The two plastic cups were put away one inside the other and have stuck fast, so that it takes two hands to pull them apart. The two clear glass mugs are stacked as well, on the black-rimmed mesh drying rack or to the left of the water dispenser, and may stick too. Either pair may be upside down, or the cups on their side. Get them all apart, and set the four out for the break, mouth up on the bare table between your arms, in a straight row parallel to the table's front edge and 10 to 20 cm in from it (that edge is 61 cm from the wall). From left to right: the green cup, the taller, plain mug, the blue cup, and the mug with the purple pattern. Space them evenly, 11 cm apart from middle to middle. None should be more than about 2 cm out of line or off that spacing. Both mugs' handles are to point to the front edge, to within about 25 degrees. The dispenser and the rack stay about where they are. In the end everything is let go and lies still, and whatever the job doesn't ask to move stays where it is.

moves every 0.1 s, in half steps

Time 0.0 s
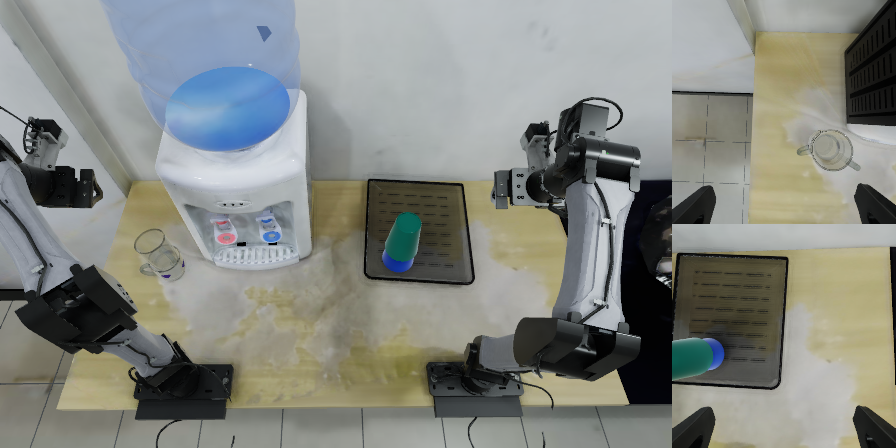C557 R592660367501589545600499499092 L381657363497588547600501505092

L502512506499486496500
L504526511498470492500
L526560515491454484500
L547578516488444481500
L569590505484448482500
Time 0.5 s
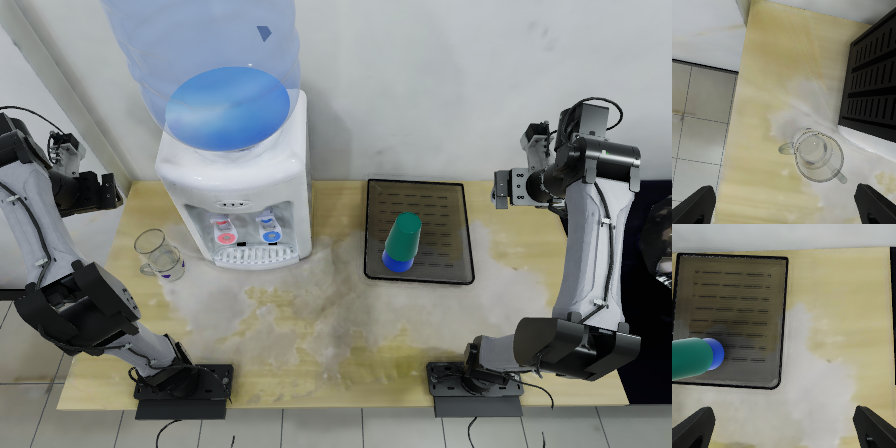C557 R592660367501589545600499499092 L387671365499593537597492523092

L573594498481454485500
L560584489480466490500
L544574488481478493500
L520546491487484498500
L509530495491490499500
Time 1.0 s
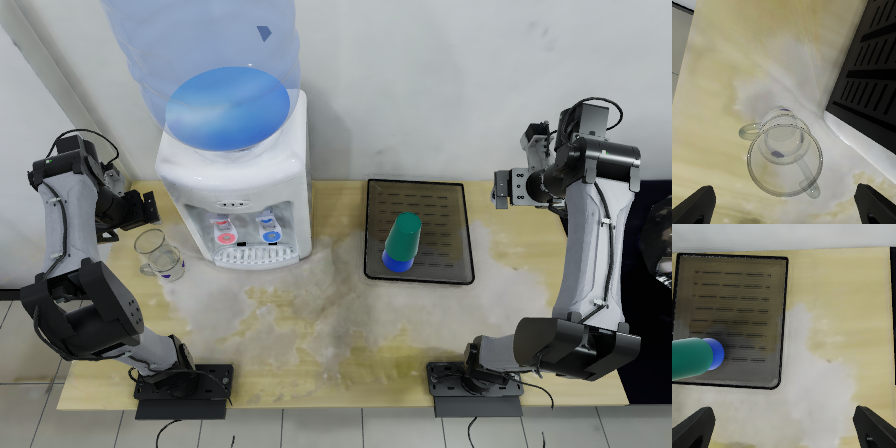C557 R592660367501589545600499499092 L399688363503597522592489538092

L499510498496494501500
L499508498
L501506496
L503508495
L503508495
L503508495
L503506495
L503506495
L503506495
L503506495
L503506495
L505506494
L505506494
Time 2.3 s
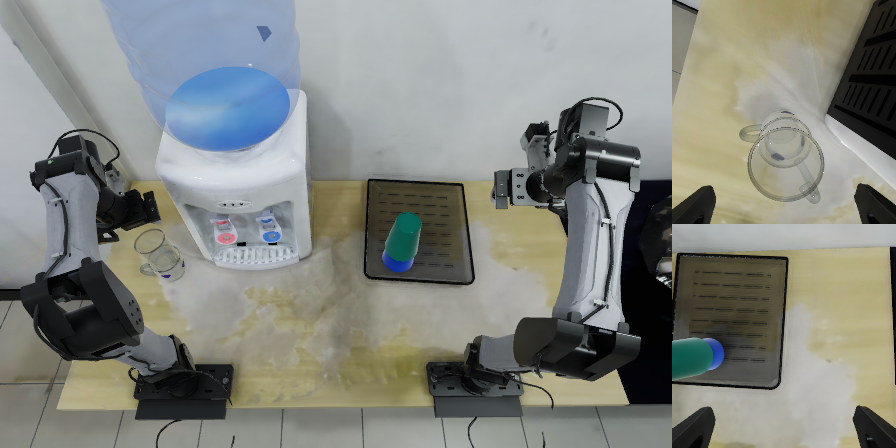C557 R592660367501589545600499499092 L398689363502597522591489540092

L503506495
L503504495
L503504495
L503504495
L503504495
L503504495
L501504496
L501502497
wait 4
L501506497
L503512497495500497500
L505526494491500497500
L506538494486502494500
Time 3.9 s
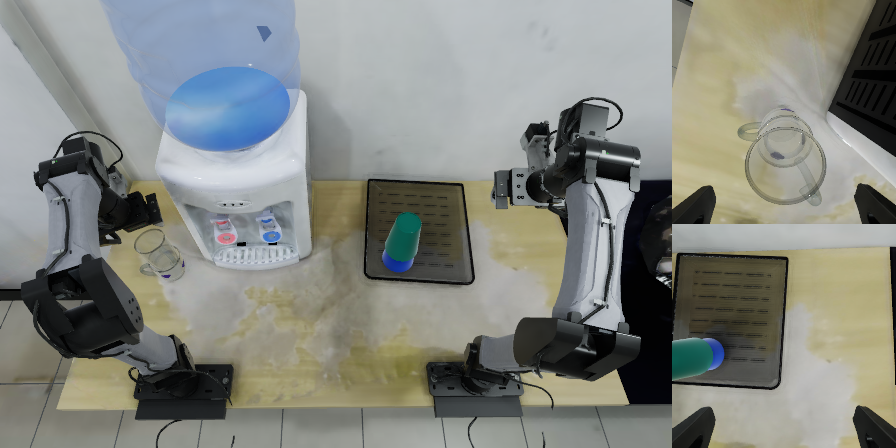C557 R592660367501589545600499499092 L399691363503598519591490540092

L508550493481502492500
L506556494478502490500
L508560493478502490500
L510560493478502490500
L508550493481502492500
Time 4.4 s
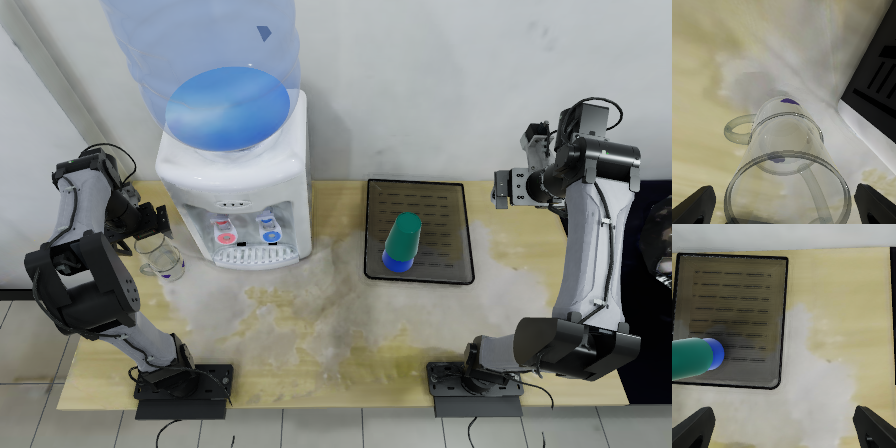C557 R592660367501589545600499499092 L401703362510599503591490540092

L505540496486502494500
L502524499491500497500
L502512499
L502506499497500499460
L500502500500500500460
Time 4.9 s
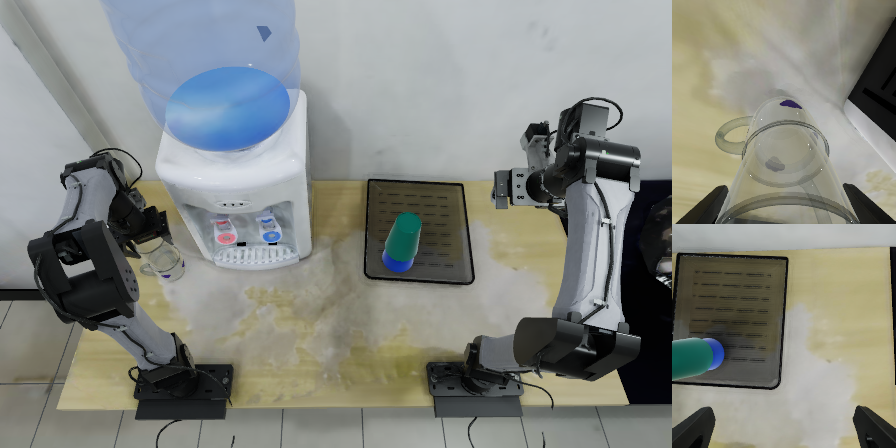C557 R592660367501589545600499499092 L401707361512599498591490540070

L499502498500500500460
L499502498500500500460
L499502498500500500460
L499502498500500500460
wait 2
L500500494497500499490
L503496489495500497490
L505478484492500496490
L508462479491500497490
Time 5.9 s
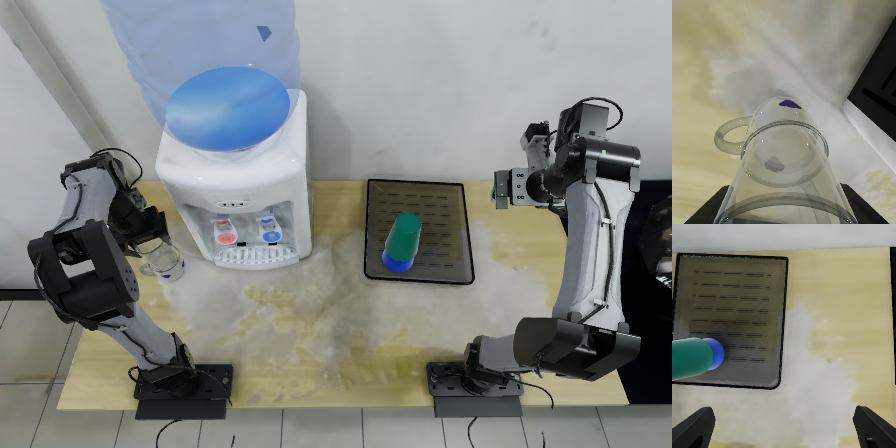C557 R592660367501589545600499499092 L401707361512599498591490540066

L510438480498506492490
L512414484503512491490
L525416460517522486490
L544424434526530481490
L578440395528534476490
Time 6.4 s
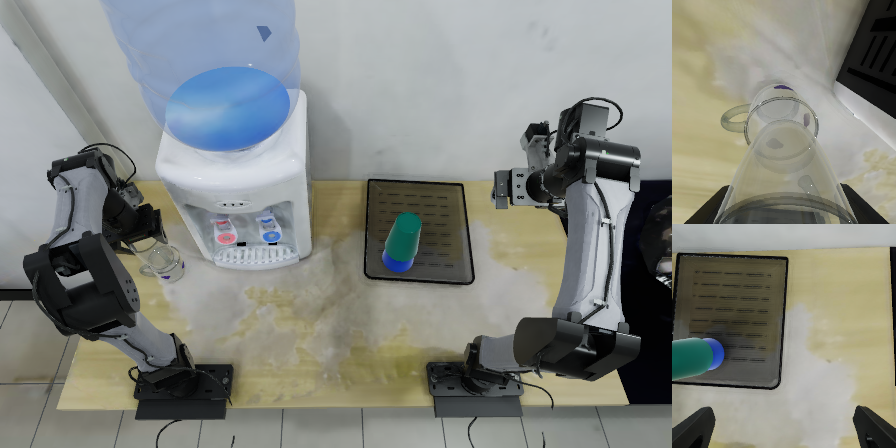C557 R592660367501589545600499499092 L403699357513599503594487531066

L605454374530536476490
L629470383528538476490
L640476401529538480490
L643478429530538482490
L637480444529534485490
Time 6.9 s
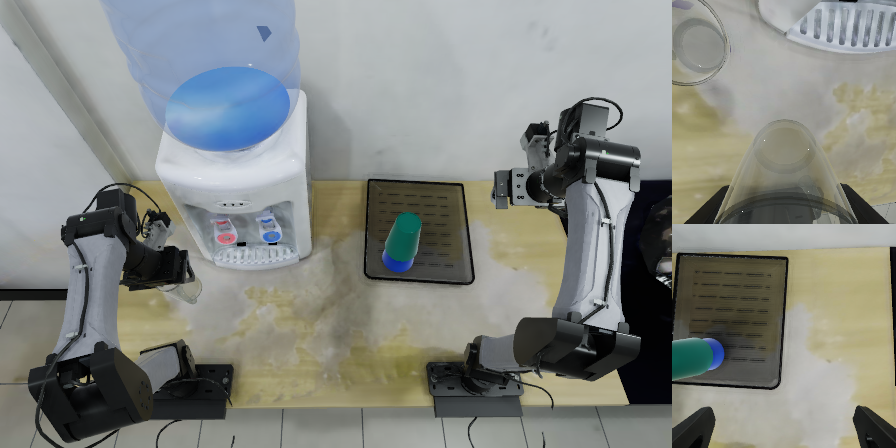C557 R592660367501589545600499499092 L425696336521597515598479503066

L619480460525526486490
L607482472523520486490
L594480487523514486490
L586480500525510488490
L581474512530508488490
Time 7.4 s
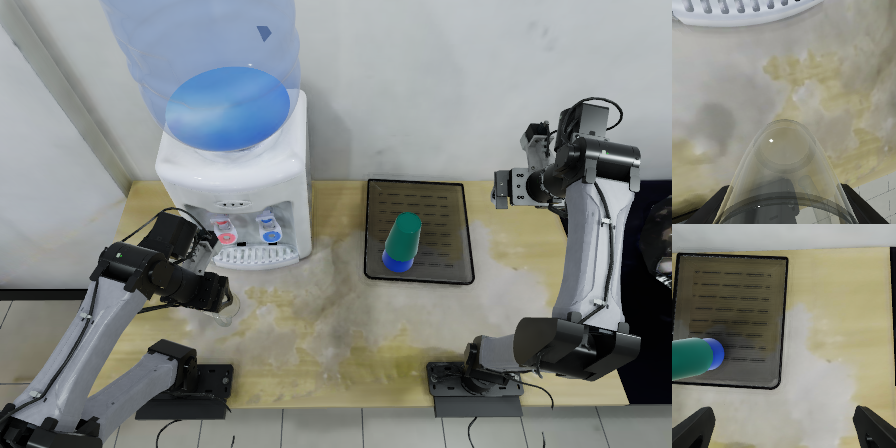C557 R592660367501589545600499499092 L446697327528594517595476478066

L584472519532508488490
L596466526535514485490
L610460530541518483490
L624462528538524482490
L634464525536530482490
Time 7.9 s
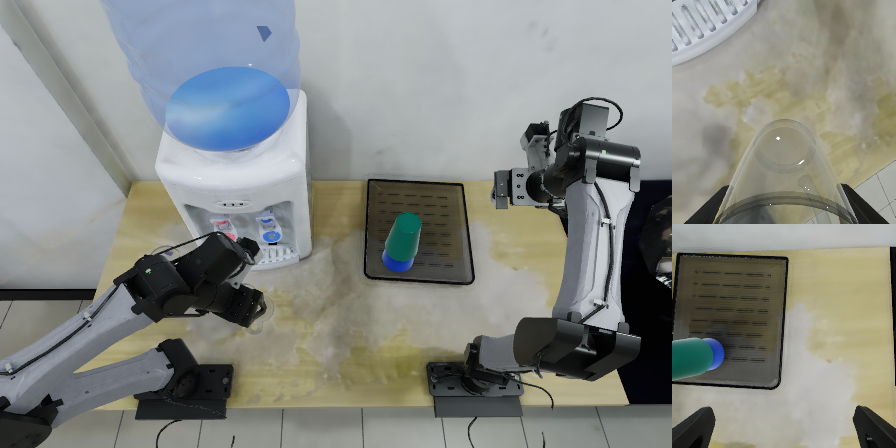C557 R592660367501589545600499499092 L464696325535591523586479454066

L610484524524522490490
L591496523517516495490
L560494525513506494490
L541488525510502493490
L530480522512498490490
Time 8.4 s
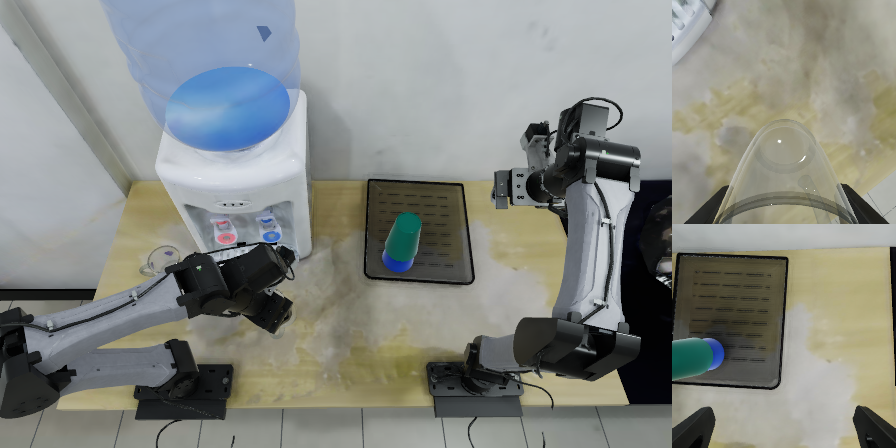C557 R592660367501589545600499499092 L475702325530593520582486444066

L526476521511498488490
L525472519510498486490
L524470517510500486490
L523472518510500486490
L523470518510500486490
L523472518510500486490
L523472518510498486490
L523472518510498486490
L522472516510500486490
L522472516510500486490
L522472516510500486490
L522472516508500487490
L522472516508500487490
L522472516508500487490
L522472516508500487490
L522472516508500487490
L521472514508500487490
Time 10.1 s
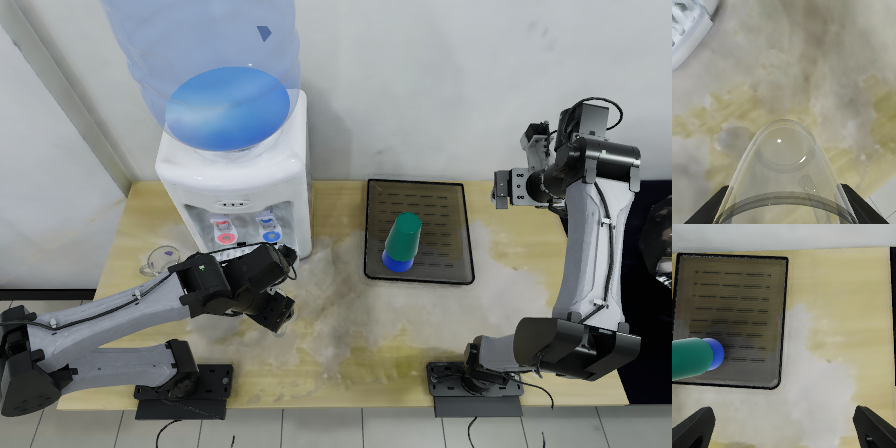C557 R592660367501589545600499499092 L476702326531593522582486444066

L518474511507500489490
L516476510508500491490
L513478508506500492490
L511478509506500492490
L511478509506498492490
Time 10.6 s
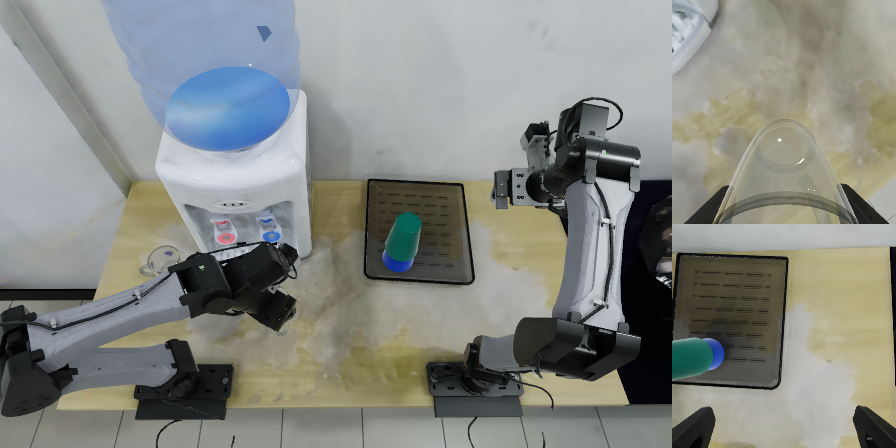C557 R592660367501589545600499499092 L477701326532592523582485444066

L511478507506500492490
L511478507504500492490
L508490506501500497490
L508500506499500503490
L509522503494500513490
L509540503490500520490
L508546504488500523490
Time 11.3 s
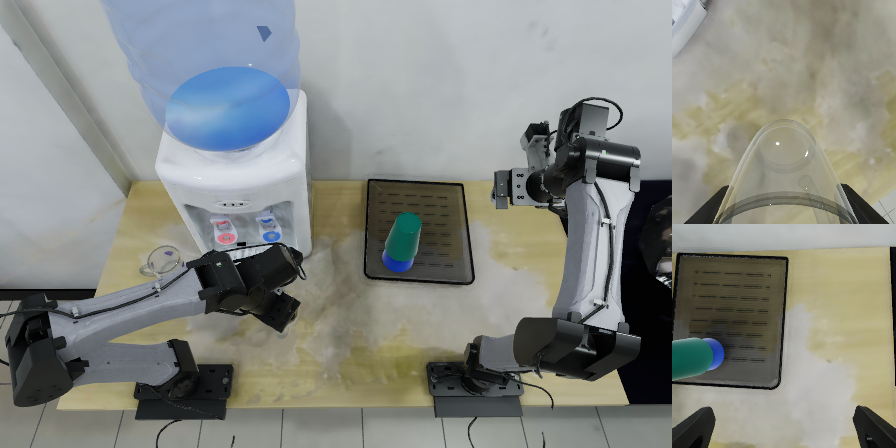C557 R592660367501589545600499499092 L477707326524596518583490445066

L508544506488500523490
L508540506490500520490
L508538504490500520490
L505530503491500518490
L503526503492500515490
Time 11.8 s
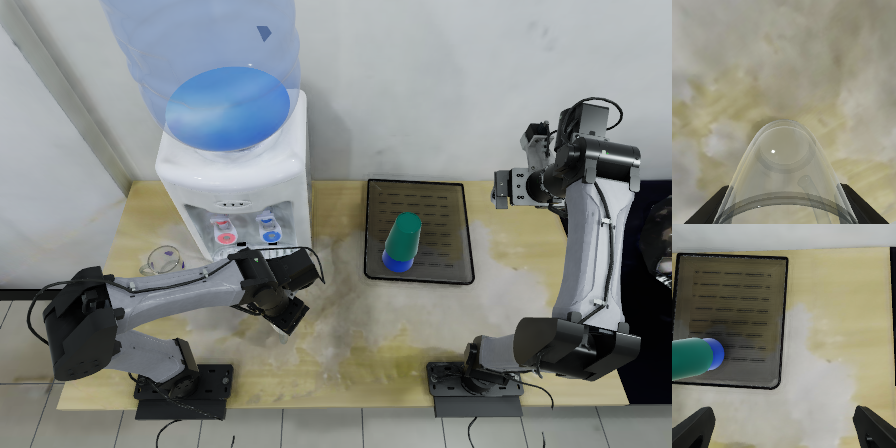C557 R592660367501589545600499499092 L477718326509599509584498445066

L503514501494500513490
L500508500495500510490
L497502499496500508490
L492502496496500508490
L490502495498500507526
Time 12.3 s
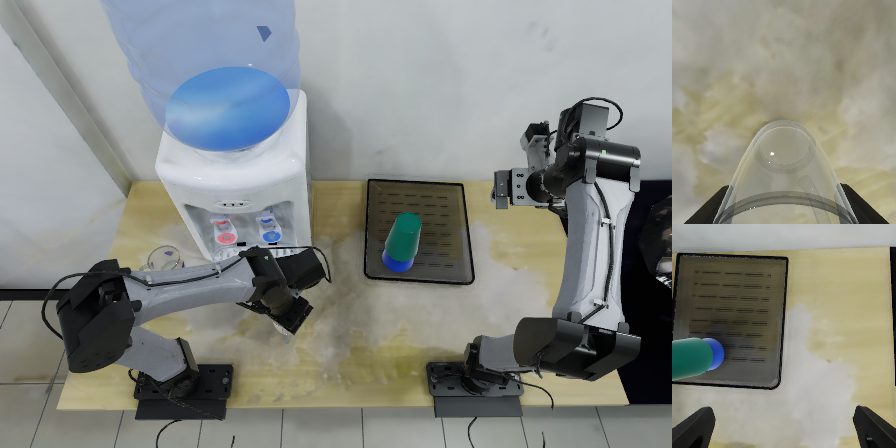C557 R592660367501589545600499499092 L478719327507599508584499445067

L490502495498500507526
L490502495498500507523
L490502495496500508500
L489502493496500508500
L490502495496500508500
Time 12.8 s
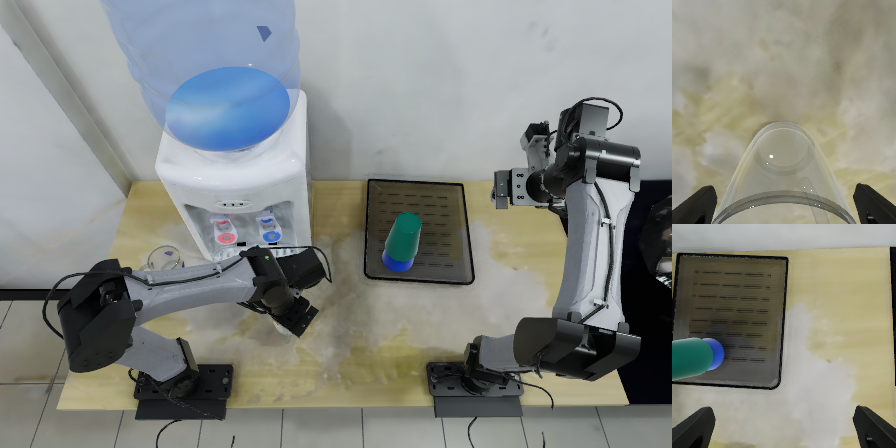C557 R592660367501589545600499499092 L479719327507599508584499445090

L490492495499500503500
L489484493501500497500
L489454493510500484500
L489426491516500472500
L478408484518496463500
L465412476514492464500
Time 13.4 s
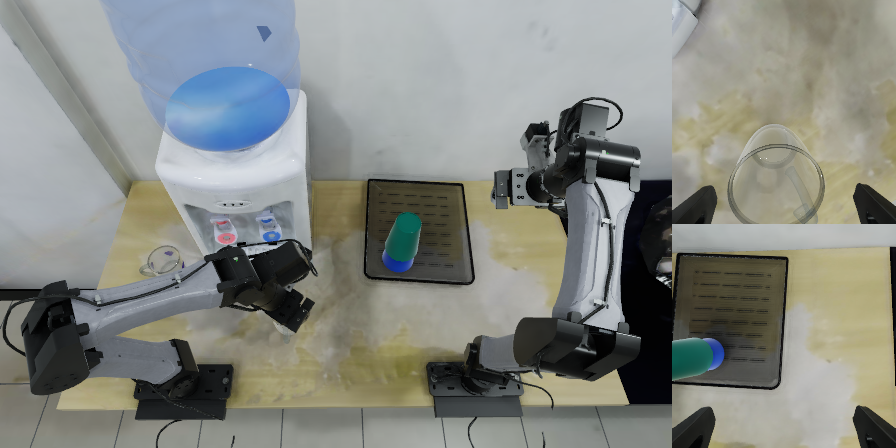C557 R592660367501589545600499499092 L480706328527594519583488445090

L437440474500476473500
L414462473485460480500
L391486482472444486500
L384500485465434488500
L387510488460430487500
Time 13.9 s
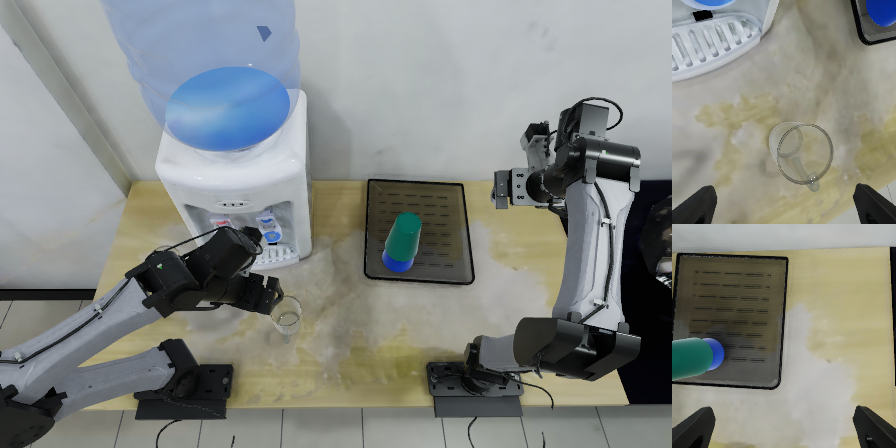C557 R592660367501589545600499499092 L465693331537588531592471473090

L395514485458430486500
L405516486459432484500
L414516486462434481500
L422516487466434477500
L428514491467434477500
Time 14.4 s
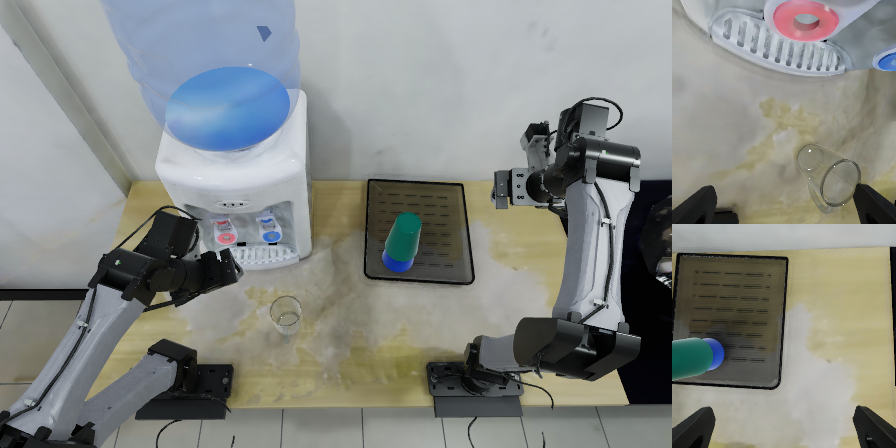C557 R592660367501589545600499499092 L444694337528589536588461527090

L430514497471432474500
L429512502472430471500
L427512509475428468500
L426512513475426466500
L424508520480426464500
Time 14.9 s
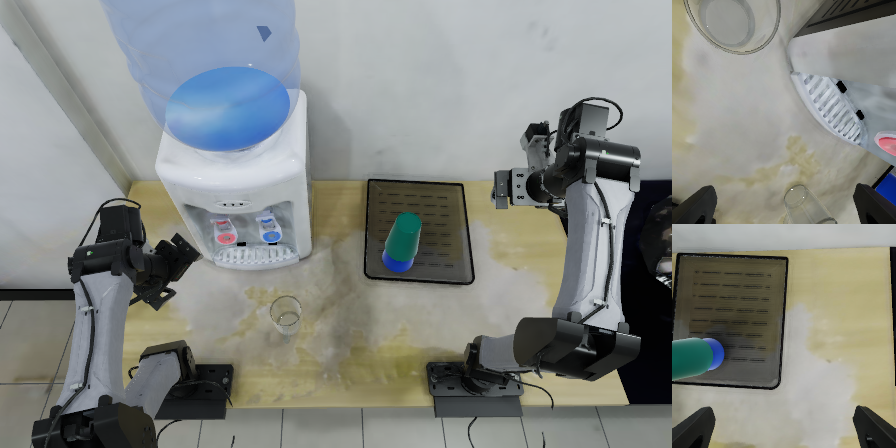C557 R592660367501589545600499499092 L424696342519591538555458573090

L422504527484424463500
L414504532488424462500
L407502538492422463500
L396502542494422462500
L392502543495422459500
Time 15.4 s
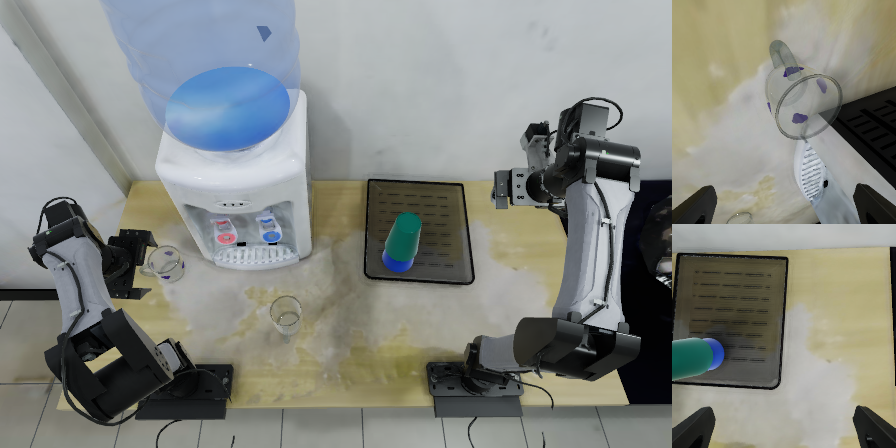C557 R592660367501589545600499499092 L402700347517592536500464593090

L387504540495428459500
L388508538495434458500
L420518532494452462500
L452524526493470466500
L493522517495486472500
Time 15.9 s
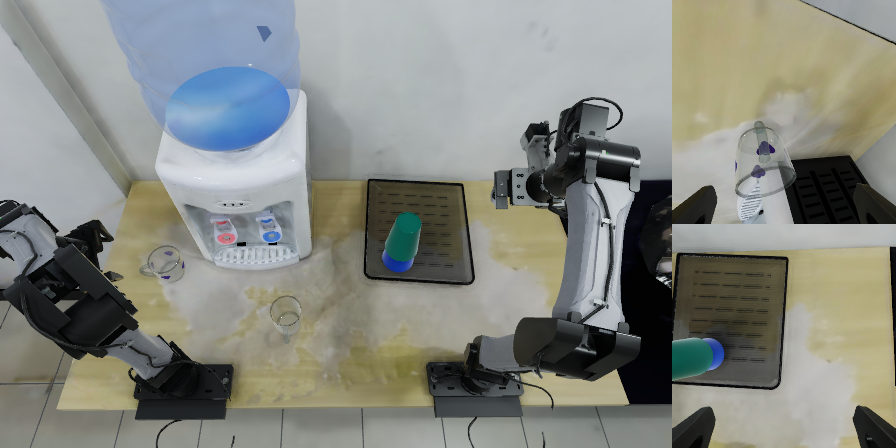C557 R592660367501589545600499499092 L381705354520591536463473589090

L514518510497494476500
L520508504498496482500
L520500502501498483500
L520498502501498485500
L520498502501498485500
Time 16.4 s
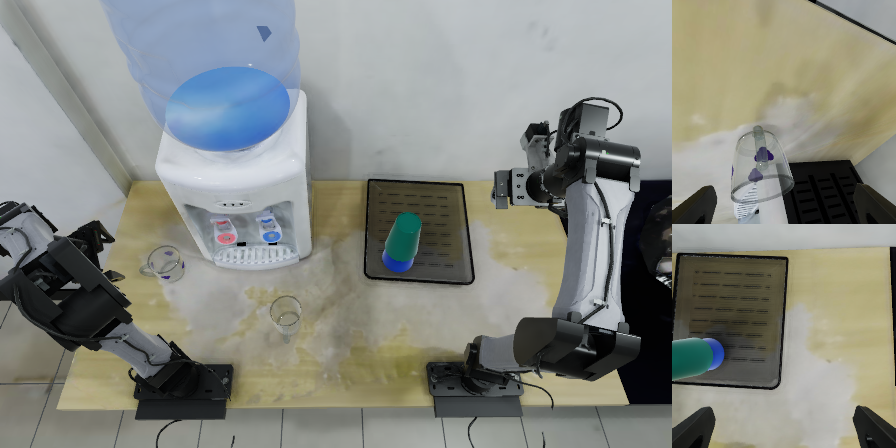C557 R592660367501589545600499499092 L381707354523591535461476589090

L520498502501498485500
L520498502501498485500
L520498502500498487500
L520498502500498487500
L517498501500498487500
L517498501500498487500
L517498501500498487500
L517496501500498487500
L517498501500500487500
L517498501502500487500
L517496501502500487500
L517498501500498487500
L517498501500500487500
L517498501500500487500
L517496501502500487500
L517496501502498487500
L517496501502500487500
L519496500500500487500
L520496502502500487500
L520496502502500487500
L517496501500500487500
R485504505503506503500 L519498500501500489461
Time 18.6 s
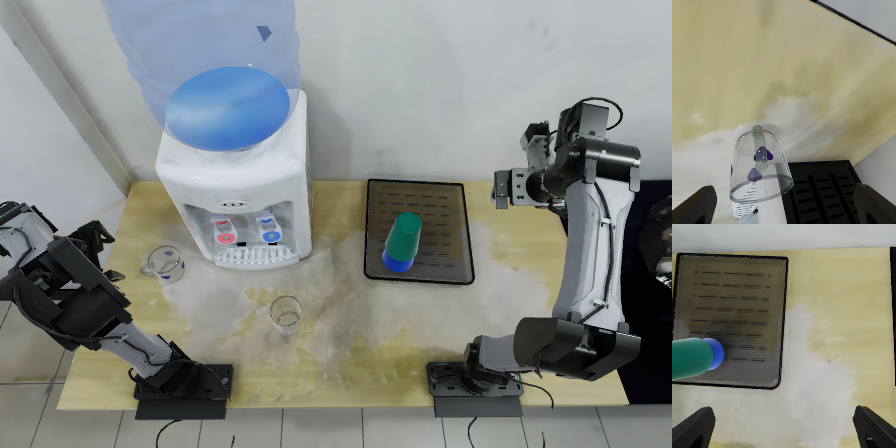C557 R592660367501589545600499499092 L381707354523591535460476588082

R470510512506512505500 L520502502501502489461
R425526514507512508500 L525506500499504490479
R390534512510512512500 L534512500497506490500
R364538508513510515500 L542524499493508485500
R356538510516512516500 L549538495488510481500
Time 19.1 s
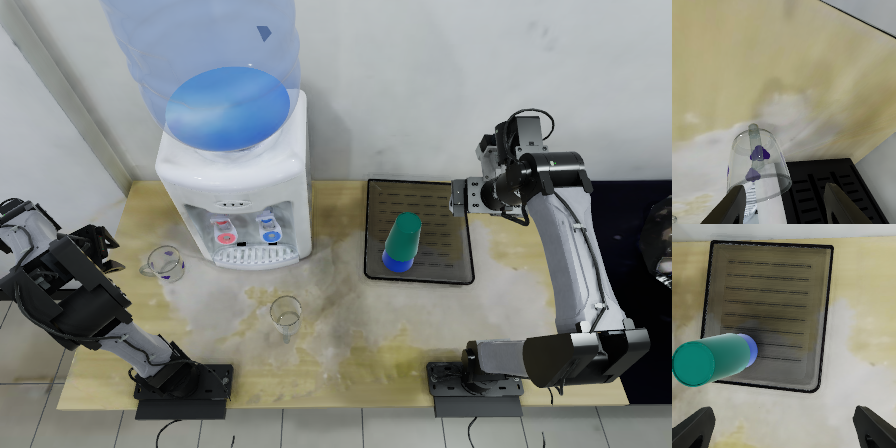C557 R570669367494590543600505504092 L382708356523591534462476589052

R356544510514510517500 L554554491481510474500
R359548511511506515500 L558568490478510469500
R390552512505506509500 L562572489475512468500
R419558515499506503500 L561570487474512471500
R459556522495510497500 L556558486477510474500
